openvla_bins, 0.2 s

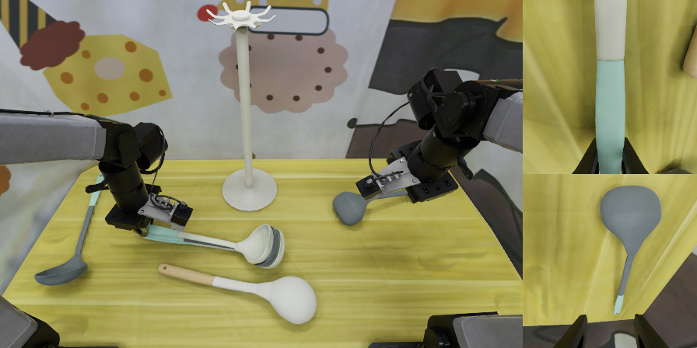R 284 28 534, 10 45 89, -29 -84 46, 44. L -253 118 587, -4 72 69, -18 68 -72, 20. Camera 552, 0 -67 -75

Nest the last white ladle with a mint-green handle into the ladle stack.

138 126 150 111 129 131 123 128 128 128 128 128 127 122
